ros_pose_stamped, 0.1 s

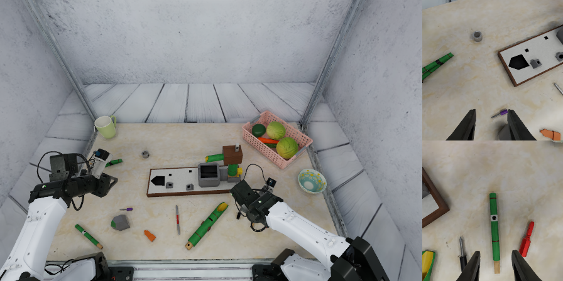R 217 -248 91, 47 -27 -84, -53 -85 -2, 35. L 284 298 190, 62 -26 -74, -38 -93 0, 38. Camera -127 -64 881, 65 0 -76, -1 -100 0
right_pose: {position: {x: 0.2166, y: -0.2475, z: 0.0914}, orientation: {x: 0.921, y: -0.267, z: 0.275, w: 0.069}}
right_gripper: {position: 0.0352}
left_pose: {position: {x: 0.2839, y: 0.2985, z: 0.1905}, orientation: {x: 0.916, y: -0.180, z: 0.353, w: 0.071}}
left_gripper: {position: 0.0376}

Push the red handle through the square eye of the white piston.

right_pose: {position: {x: 0.1912, y: -0.2617, z: 0.0734}, orientation: {x: 0.900, y: -0.346, z: 0.248, w: 0.094}}
right_gripper: {position: 0.0341}
left_pose: {position: {x: 0.2840, y: 0.2983, z: 0.1906}, orientation: {x: 0.915, y: -0.180, z: 0.353, w: 0.071}}
left_gripper: {position: 0.0380}
